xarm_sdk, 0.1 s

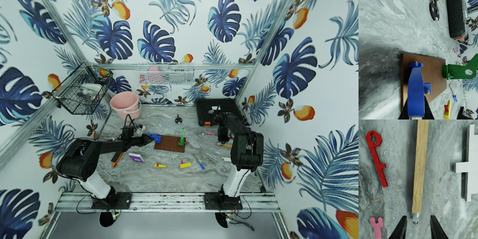R 349 -371 71, -6 -25 -97, -98 19 2, 32. L 366 132 53, 41 -73 -54, -8 -62 78, 13. Camera -56 -61 808, 63 0 -78, 0 -100 0
right.set_servo_cartesian([348.9, -370.5, 71.1, 179.1, -14.9, -100.7])
right.set_gripper_position(292)
left.set_servo_cartesian([366.5, 132.1, 53.2, 124.7, -18.0, 17.0])
left.set_gripper_position(114)

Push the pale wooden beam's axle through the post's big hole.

right.set_servo_cartesian([347.1, -391.0, 71.1, 180.3, -20.1, -105.0])
right.set_gripper_position(289)
left.set_servo_cartesian([366.3, 132.4, 53.3, 124.7, -18.0, 17.0])
left.set_gripper_position(0)
